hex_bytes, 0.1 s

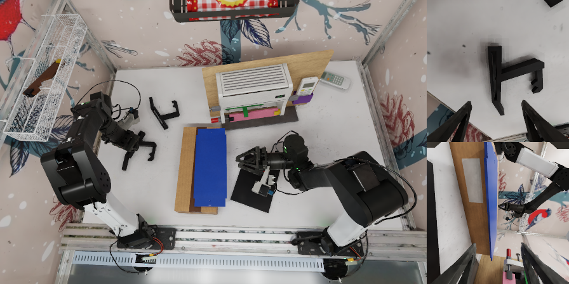R 31 755 246, -99 13 3, -13 -99 -1, 69. L -395 796 341, 2 100 -2, 91 -3 -41, 79. Camera 853, -7 92 39, 100 8 0

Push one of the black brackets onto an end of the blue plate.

7F87F98257FD80580A42980080080080080080024E
